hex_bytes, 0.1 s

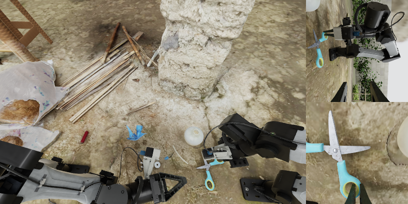R 243 585 109, -22 97 -2, -12 -1 99, 8. L 65 465 19, 98 2 22, 2 -100 -2, 36. Camera 622, -3 84 54, 100 4 0

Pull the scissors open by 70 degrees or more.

7F67FD829805806801FFF8157FA8027FA82A82399D
